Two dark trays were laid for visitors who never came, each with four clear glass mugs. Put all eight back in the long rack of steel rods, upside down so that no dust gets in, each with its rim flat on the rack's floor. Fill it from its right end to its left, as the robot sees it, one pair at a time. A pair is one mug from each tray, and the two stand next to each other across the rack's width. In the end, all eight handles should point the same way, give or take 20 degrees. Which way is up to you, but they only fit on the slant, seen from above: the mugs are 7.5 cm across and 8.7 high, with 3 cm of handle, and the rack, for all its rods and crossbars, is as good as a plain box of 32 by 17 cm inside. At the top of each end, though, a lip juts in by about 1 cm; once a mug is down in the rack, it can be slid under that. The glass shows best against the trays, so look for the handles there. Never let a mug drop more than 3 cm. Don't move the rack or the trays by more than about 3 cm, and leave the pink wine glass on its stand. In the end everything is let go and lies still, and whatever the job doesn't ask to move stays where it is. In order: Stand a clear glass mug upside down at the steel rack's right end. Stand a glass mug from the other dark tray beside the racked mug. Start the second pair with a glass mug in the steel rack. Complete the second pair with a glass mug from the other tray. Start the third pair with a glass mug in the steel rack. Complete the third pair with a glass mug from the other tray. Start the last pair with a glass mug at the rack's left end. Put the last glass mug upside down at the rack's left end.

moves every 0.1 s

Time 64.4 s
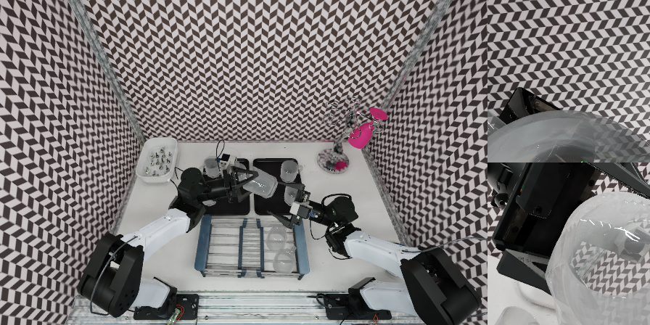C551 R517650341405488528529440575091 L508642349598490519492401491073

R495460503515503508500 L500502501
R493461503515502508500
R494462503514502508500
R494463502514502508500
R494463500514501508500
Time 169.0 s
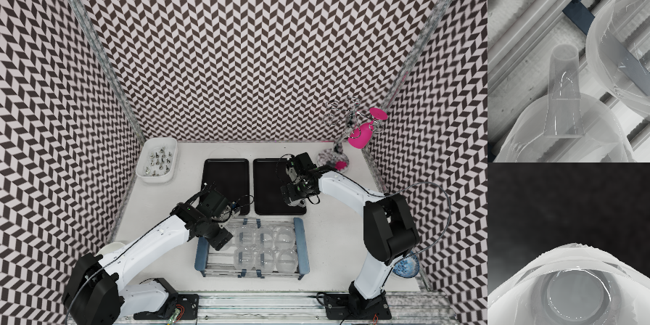C551 R548703373486594531594504533091 L478693328525595521569498427068

R497503512 L503510506
R498503509 L504510507
R499501508 L504510508
R499500508 L504509508
R499499507 L504508508
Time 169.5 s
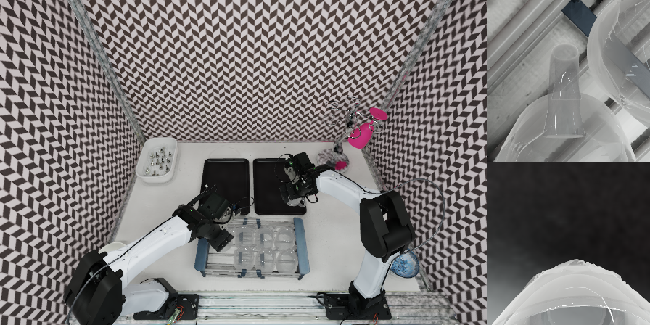C551 R548704374486594531594504533091 L479696329525594521569498427068

R500499506 L504508508
R500499506 L503506507500499500490
R500499505 L503506506
R500499504 L502504505
R500500503 L502503505
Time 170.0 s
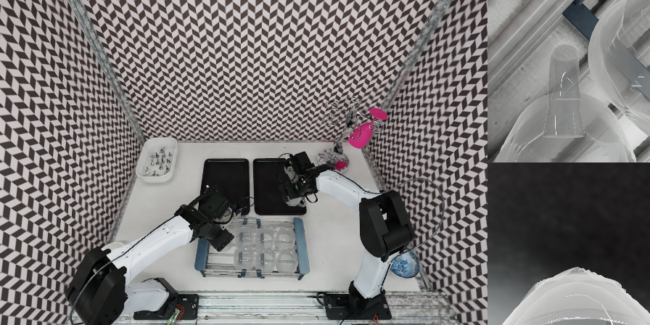C551 R547704375485594532594504533091 L479697329525595521569498427068

R500500502 L502502505
L502502505
L502502504
L502502504
L501502503
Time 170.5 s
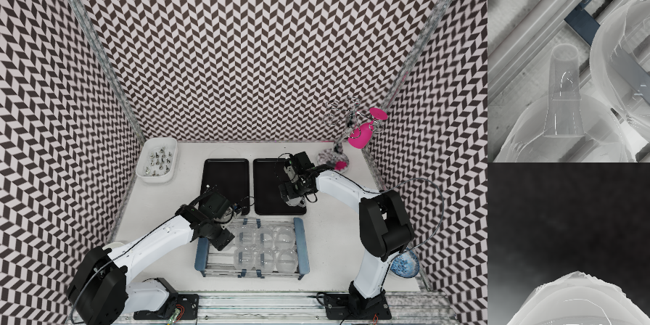C551 R547704376485593532594504533091 L479697330525594521569498427068

L501502502
L501502501
hold
L499502499
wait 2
L499502499
L499501499
L498502499
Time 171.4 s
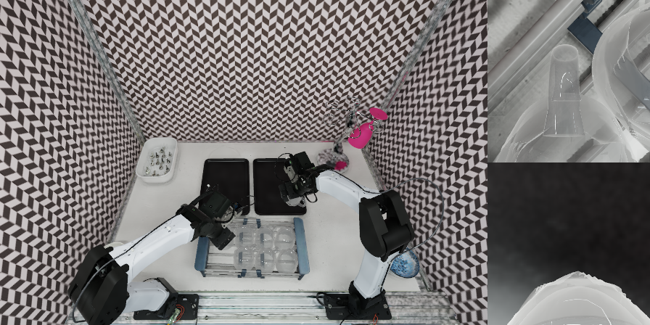C551 R547704376485593532594504533091 L480697331526594522569498427068

R501500500500500500460 L498502498499500501514
R501500500500500500460 L498502498499500501510
R499500499499500500460 L498502498499500501509
R499500499499499500460 L499499499
R500500497499499500460 L499495499
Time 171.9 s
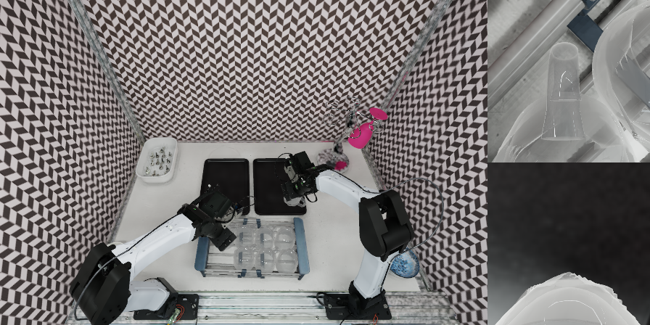C551 R548704376486594533594502533073 L480698331525595521569498427078

R501500496498500500490 L499493498
R502491493497500499490 L499484498502500498500
R502483491496500499490 L499476499503500497500
R502466489495500500490 L500465500506500495500
R501450490495501501490 L502457502509500493500
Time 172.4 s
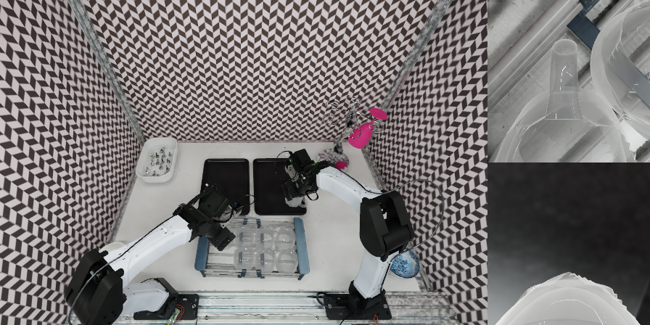C551 R548700374488595528594503533073 L480693330527593524569499427078

R498435488494504504490 L502450502513500489500
R495427485491507507490 L502446500516501487500
R495440482490508508490 L503452500516502487500
R495459479488509508490 L505461501513504488500
R496480478486509507490 L507469502511505490500
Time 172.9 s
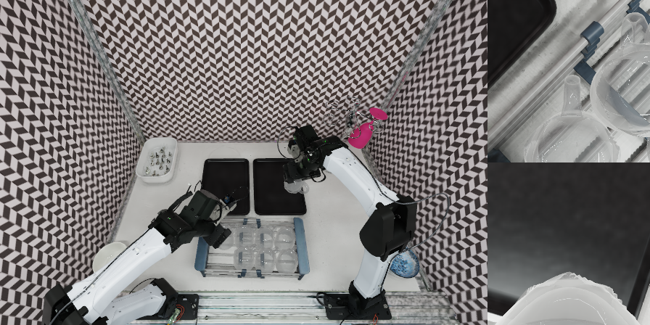C551 R545675374481595525595512528073 L479678330539583539569502427078

R496487480485510507490 L509472503511507490500
R493488485488510509490 L510472503512508489514
R492487488490510510490 L510473504513510489514
R491489490491511511490 L511477503513511489507
R489490492491511511490 L511480503513512490500
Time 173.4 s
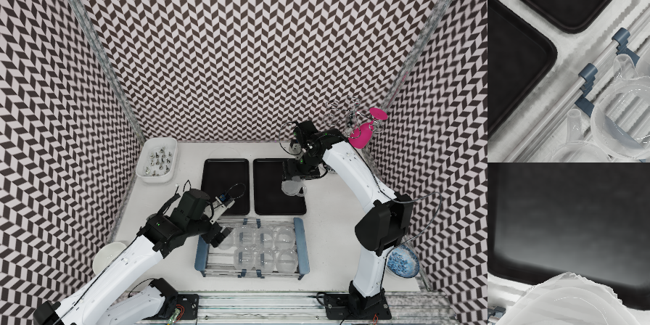C551 R542672370475595516596523516073 L481671332550574546564504423091

R489491492491511511490 L512480502513513490500
R489491491491511511490 L512478502513513489500
R490491490491511511490 L512478502514513489500
R490490490491510511490 L511477501514513489500
R489490491490510511490 L511477501514513490500
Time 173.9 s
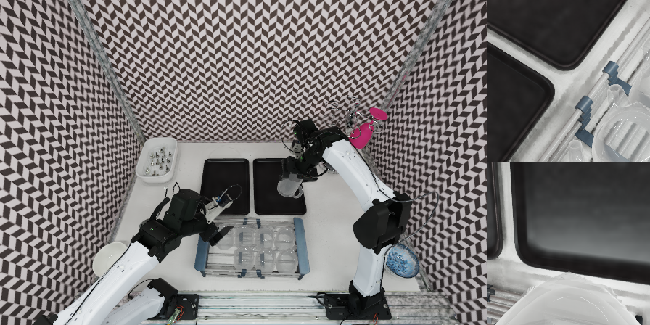C551 R538671368467594510594533503073 L482667333561563548556507418091

R489489491490510511490 L511476501514513490500
R489489491490510511490 L512476501515513490500
R489489489489510511490 L511477500515513489500
R489489489489510511490 L511476500515513489500
R488489490489510511490 L510475500515513489500
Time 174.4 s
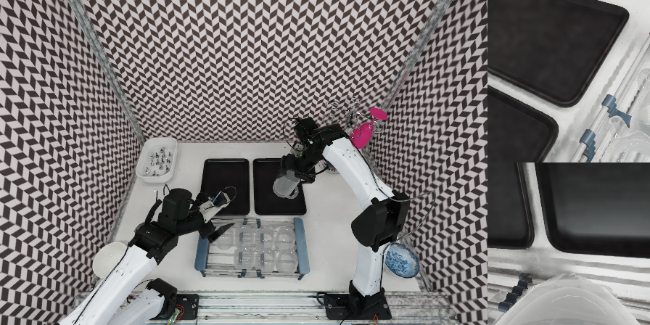C551 R535669366459591505590541489073 L483663335572551548549512414091

R488489489489510512490 L510474499516513490500
R488488490489510512490 L510474498516513490500
R489487489488509512490 L510474498516514490500
R489487489488509512490 L509474498516513490500
R488486489488509512490 L509474498517513490500
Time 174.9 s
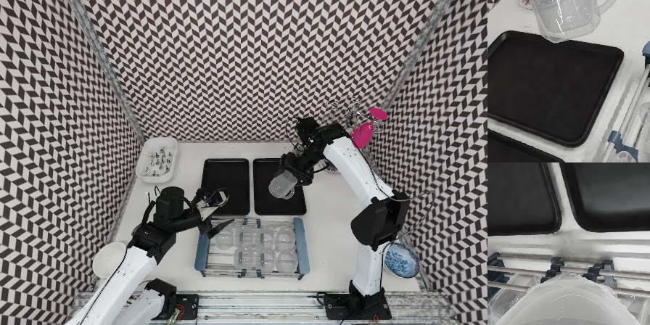C551 R532667364451587501584548475073 L485658336581537546542519411091

R488487488488509512490 L509475497516513491500
R485484487485511514490 L508473498519515489500
R483481485482513516490 L508470498521517487500
R482479483479514518490 L509470498523519486500
R481477482477515519490 L510467496524520486500
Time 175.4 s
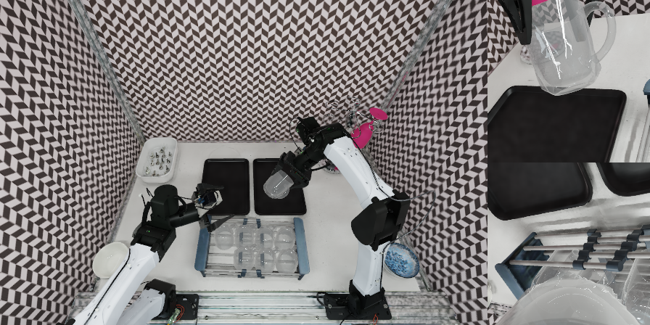C551 R527663362440580496573552456073 L486652339590519540534529410091

R481476481476515519490 L509466496525520486500
R481475480475514520490 L508466496525519486500
R481474479475514520490 L507469497523517487500
R482471480475514520490 L506470496522515487500
R483466480477513520490 L504474495518512490500
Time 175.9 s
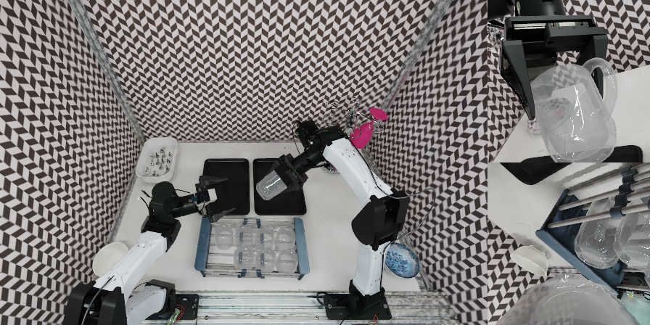C551 R521662358427567487555546430073 L488647342597498526524542413091

R483460479478513521490 L502478494514509492500
R484457478478512522490 L501482493510506495500
R485456478478511522490 L501489493506504497500
R488461482484508518490 L500494494503503498500
R490464483485507517490 L500497495
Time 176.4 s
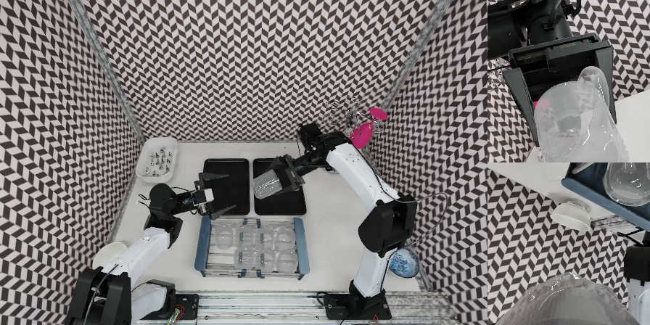C551 R517655354416553486536534413073 L489642341597491521523549416091

R491466483485505516490 L500499496
R491467482486504515490 L500499497
R493469484489503514490 L500499497
R494470483490502513490 L500500498
R495470482490502513490
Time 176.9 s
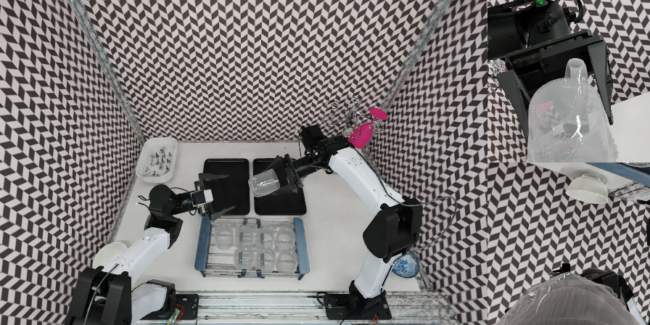C551 R515652352412545486527524407073 L489642340598490519521549416091

R495470481489502513490
R496471482491501512490
R496472483494500510490
R497474484495499509490
R497477484496498509490
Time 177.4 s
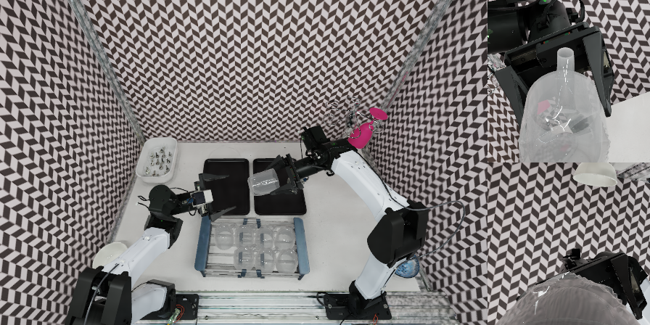C551 R514650351410541487521517404073 L489642340598490518521549415091

R497478483497497509490
R497479484498497509490
R498478484499497508490
R498477484500497508490
R498479486500496508490
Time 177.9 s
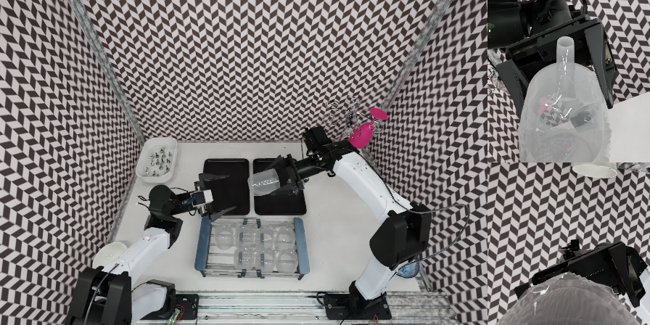C551 R514647349408538487521517404073 L489642340598490518521549415091

R497485489500497506490
R498495495498498504490
R499501499
hold
R500501502
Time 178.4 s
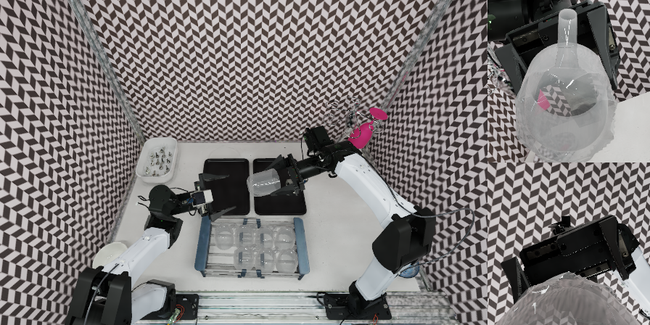C551 R514644346407533484522517404073 L489642340598490518521549415091

R500502502
R500502502
R500502502
R500502501
R500502501
R500502501
R501502501
R500502501 L503500503500499501500
R500502501 L506500506500498501500
R500502501 L514498510502497501500
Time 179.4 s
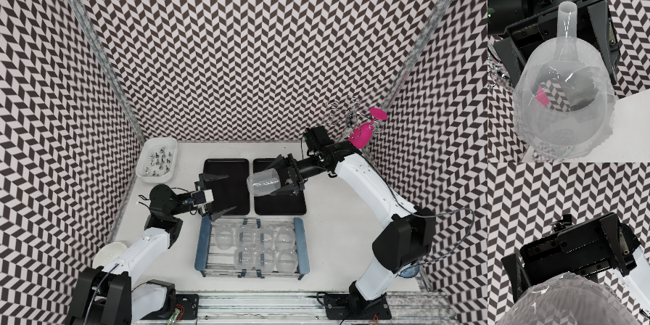C551 R514644347407533485522517404073 L489643341598491519521548415091

R500502501 L521494513503497501500
R500502501 L526490514505498501500
R500502501 L526488514506498500500
R500502501 L519489511505497500500
R500502501 L517491509504498500500
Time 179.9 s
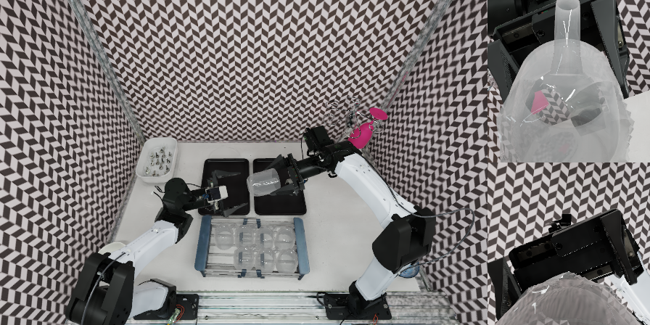C551 R514644347407533485522517404073 L498643344598492519521549415091

L515490507504498500500
L516490506504499499500
L514491505504499499500
L513490505504500499500
L512488504504500499500
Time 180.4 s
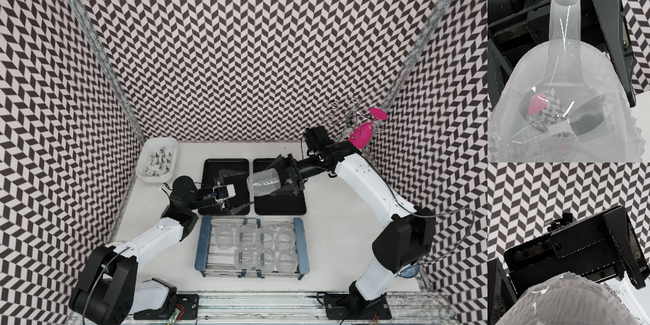C551 R513644347407533484522517404073 L503644346598493520521549415091

L512487504505500499500
L512489503504500499500
L510490502504500499500
L508491502503500499500
L505489501504500499500
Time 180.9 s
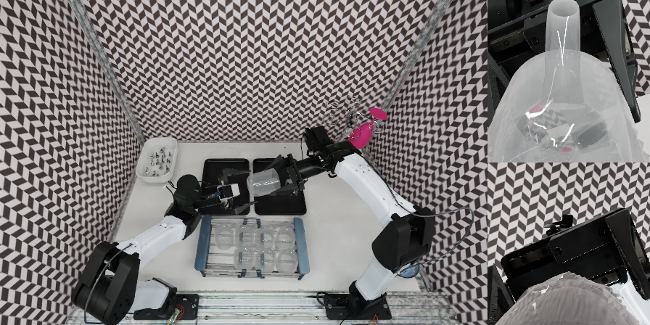C551 R513644347407533484522517404073 L505644346598493519520550416091

L504489501504500499500
L504489501504500499500
L504489501503501499500
L503491501503500499500
L502496501
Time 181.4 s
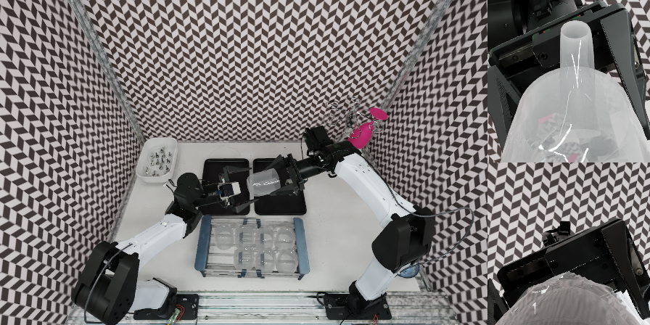C551 R513644347407533485522517404073 L506641346598492519521552417091

hold
hold
hold
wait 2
L500499500500500500460
L500499500500501500460
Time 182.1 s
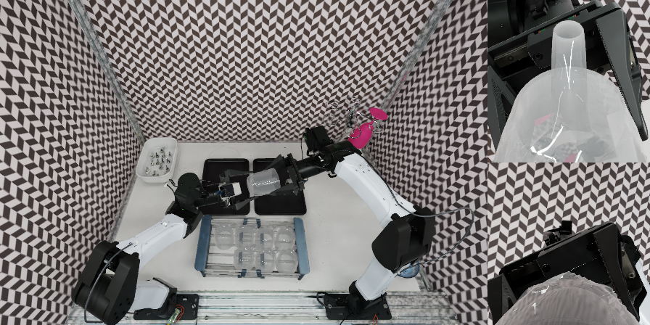C551 R513644347407533485522517404073 L506641346598492518520552417070

L500499500500500499460
L499498502501499499460
L499498502501499499460
L499498501500499499460
L499498501
L499498501
L499498501
L499498501
L499497501
L499497501
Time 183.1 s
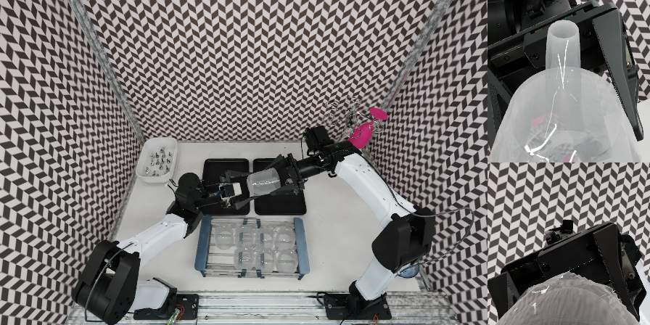C551 R514644347407533485522517404073 L507642346598492518519552417068

R501501498499499499519 L499497500
R501502497499499499519 L500497499501500499490
R506502496499499499517 L497498498
R510501497498499499500 L494500494501502501490
R523500502 L487507493498501503490
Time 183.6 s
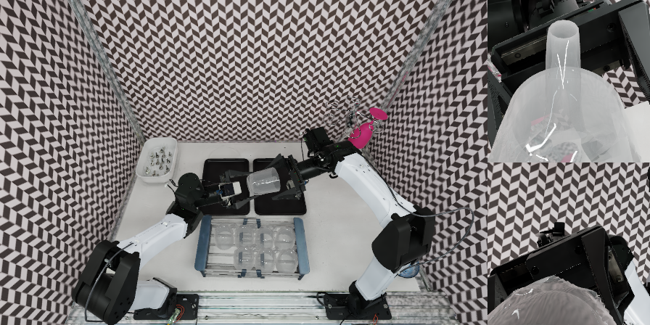C551 R515645345407534483524516404091 L506642346598492518520550416068

R533498507499500500500 L479512493495499505490
R537498512 L475514491491494509490
R533499510502501500500 L477514488490492512490
R520500504 L483517481488492516490
R510499501 L485524479485492519490
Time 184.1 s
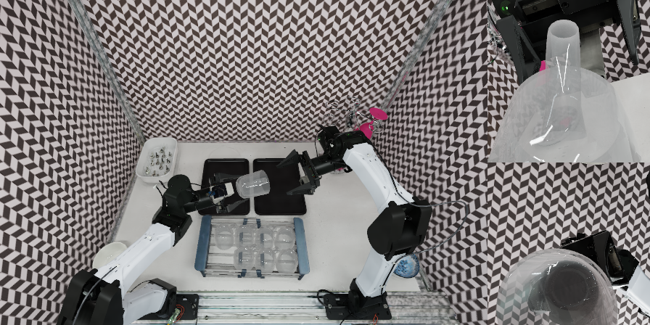C551 R526645350407534485522516404091 L498644344595504531526543413068

R504498500 L488527482484493519490
R502498502 L491523484486495517490
R502499503 L494517483489497514490
R502499503 L495512482491498512490
R502499504 L492509478490497513490
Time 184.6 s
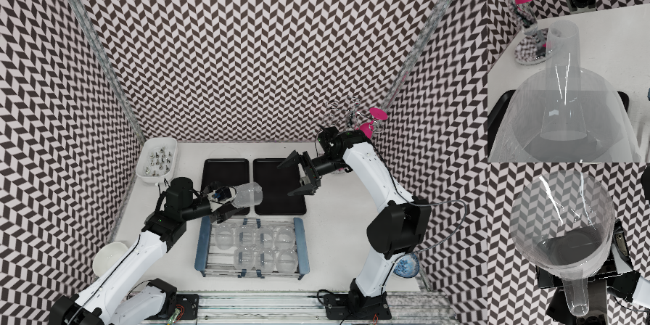C551 R526645349407534483523516404091 L494653341587529540531530410068

R502499503 L490507475488496515490
R502499503 L488507473487495517490
R502500502 L487510472485494518490
L486514472484493518490
L484516473483492517490
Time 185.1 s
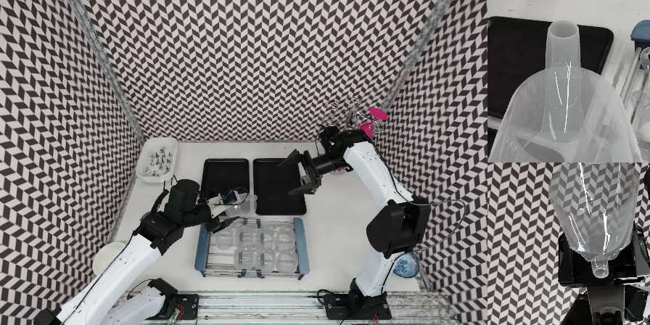C551 R527645350407534484523517404091 L490657335573554542537522409068

L484514473483492517490
L484512473483491516490
L485510473482491516490
L485513474481491516490
L484516474480491516490
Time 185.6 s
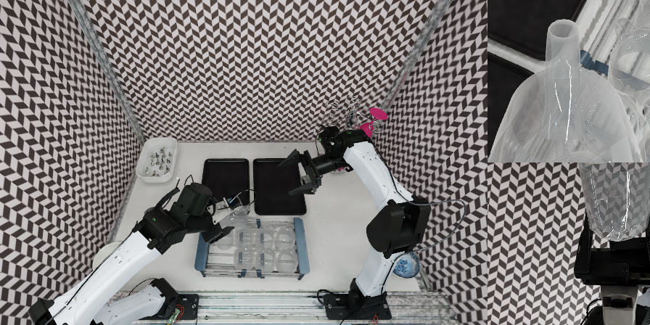C551 R527645350407534484523517404091 L485662328553575539546513412068

L484516473480490516490
L484515472480490516490
L484514471480490516490
L483514472480490516490
L483513473481491515490
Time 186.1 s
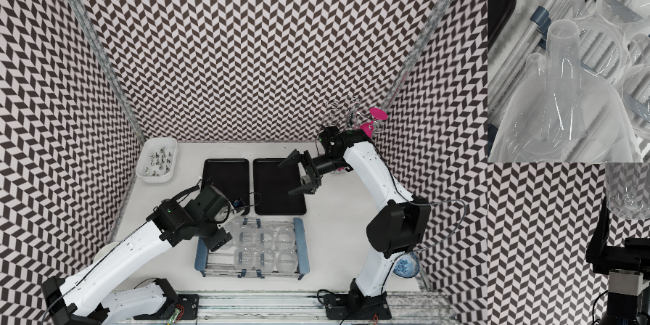C551 R527645350407534484523517404091 L482668321532591527557505418068

L485510475483493512490
L486508477485495510490
L488507478486496509490
L490506478487497509490
L491506479487498508490
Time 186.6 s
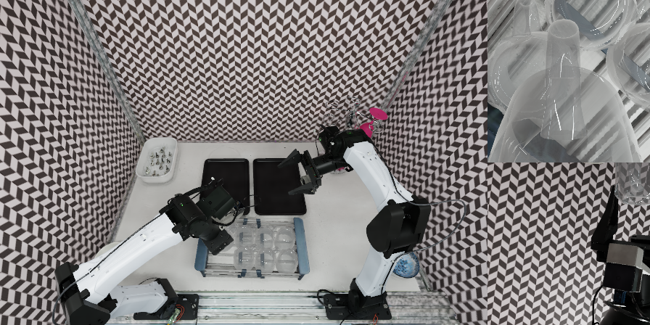C551 R527645350407534484523517404091 L479672318518597518564502424068

L492505479487498508490
L491506480487498508490
L492504481489499507490
L492502482491501505490
L493499483492502503490
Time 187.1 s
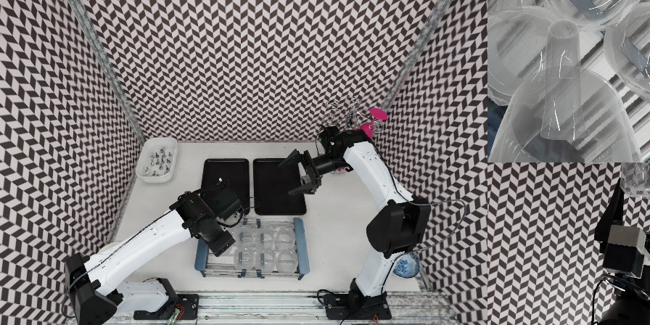C551 R527645350407534484523517404091 L479674316512599512568501427068

L493498484493502503490
L493498485493503503490
L493498485493503503490
L494499486494503502490
L495500488495503502490
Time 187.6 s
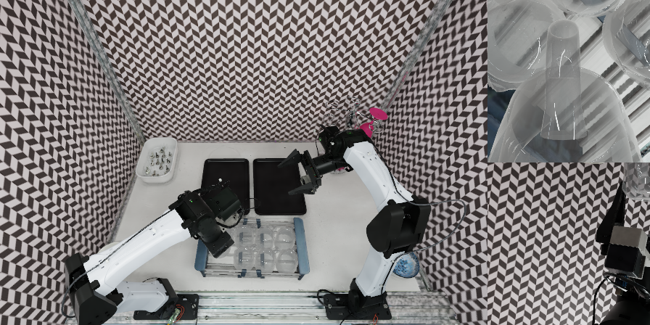C551 R527645350407534484523517404091 L477673315510599509568500427067

L497500491496502501490
L498500495498502500490
L499499498
hold
hold
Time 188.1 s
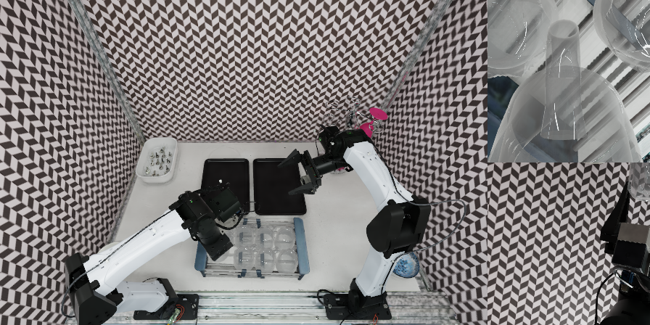C551 R527645350407534484523517404091 L477674313509599506567498425067

hold
hold
L501501502501498499490
L502503502501497499490
L504508502501496499490
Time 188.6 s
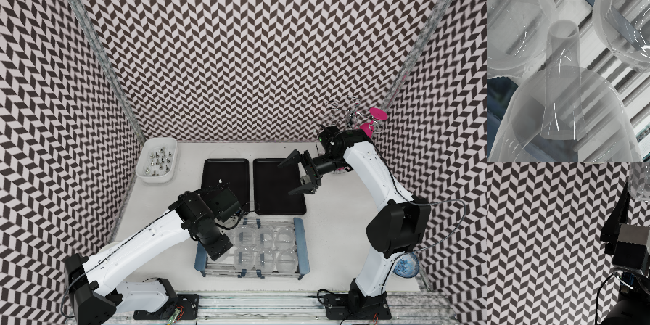C551 R527645350407534484523517404091 L477673313510599507567498425067

L505514502501495499490
L504521501501495499490
L502525500501496500490
L502526501501497499490
L503525502
